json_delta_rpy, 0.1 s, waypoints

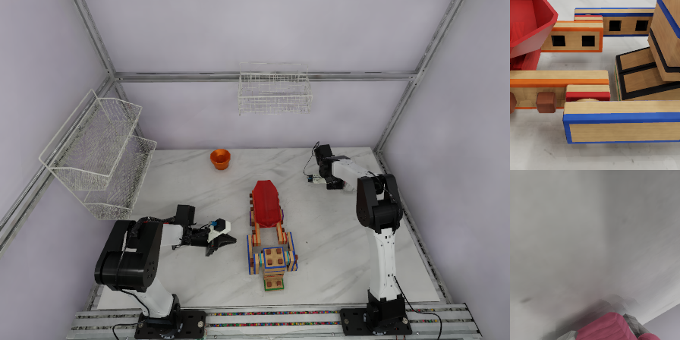R 520 -320 37, 34 -55 -76, 89 -7 45, 19. L 242 129 65, 6 -93 -37, -100 -7 1, 0. Camera -127 62 878, 65 -1 -76, -2 -100 0

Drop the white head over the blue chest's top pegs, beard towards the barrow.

{"right": {"position": {"x": -2.8, "y": 36.5, "z": 71.1}, "rotation": {"roll": 5.9, "pitch": -6.4, "yaw": 0.4}, "grip": 0.00}, "left": {"position": {"x": 0.1, "y": 0.2, "z": -0.1}, "rotation": {"roll": 0.5, "pitch": 0.5, "yaw": 0.5}}}
